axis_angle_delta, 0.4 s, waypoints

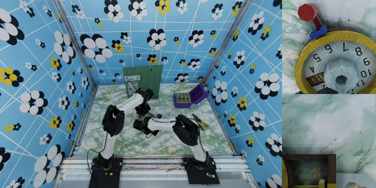R 248 -33 25, 45 -38 -81, -65 -76 0, 15. L 327 62 93, 2 -1 -100, 43 -90 2, 20. Camera -129 66 893, 64 1 -77, 0 -100 -2

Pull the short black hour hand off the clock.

right gripper: 0.0
left position: 1.6 6.5 -0.5; rotation: 0.00 0.03 1.00 21.2; gripper: 0.0
